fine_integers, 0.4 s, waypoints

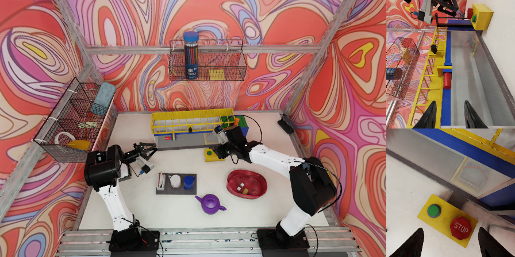R 396 -72 118, 56 36 -75, 57 -82 3, 64. L 388 255 130, 44 -90 0, -3 -1 -100, 36. Camera -118 65 891, 64 -1 -77, -1 -100 0
39580,-7225,11792,-26427,-8342,-10221,6418,38783,25531,13001,-4870,19744,-19807,3603

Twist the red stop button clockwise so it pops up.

39712,-8726,10341,-26265,-9180,-9279,6352,38623,25393,13707,-4487,19719,-19731,3696
